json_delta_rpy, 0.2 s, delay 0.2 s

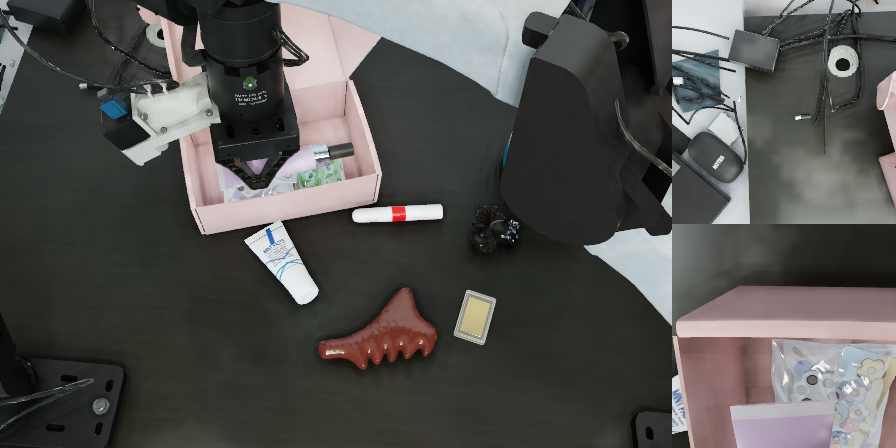R 213 121 56, -12 3 -99, 95 31 -11, 29. L 274 351 297, 46 -1 -89, 0 -100 1, 92. Camera -98 19 556, 46 4 -89, 9 -100 0

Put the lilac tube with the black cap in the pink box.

{"right": {"position": {"x": -1.7, "y": -1.9, "z": -8.6}, "rotation": {"roll": -0.5, "pitch": 0.3, "yaw": -0.1}, "grip": 0.00}}
